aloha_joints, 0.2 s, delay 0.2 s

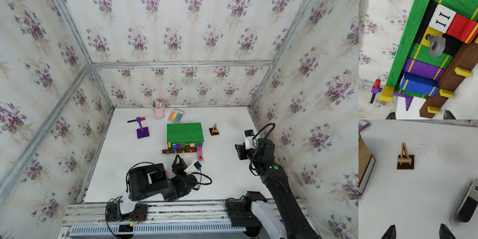R joints -5 46 34 -26 -10 -8, 277 -297 180, 80 11 -59, 13 -99 0, 49. L joints -73 116 34 58 -77 42, 253 34 84, 99 8 -9, -5 -42 -90, 49. Camera -118 48 884, 64 -2 -77, -2 -100 0
[-1.272, 2.027, 0.592, 1.008, -1.337, 0.725, 0.50, -0.088, 0.799, 0.592, -0.453, -0.168, -0.137, 0.50]

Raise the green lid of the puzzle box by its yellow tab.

[-1.234, 1.917, 0.512, 0.919, -1.281, 0.282, 0.52, -0.088, 0.799, 0.592, -0.453, -0.168, -0.137, 0.52]
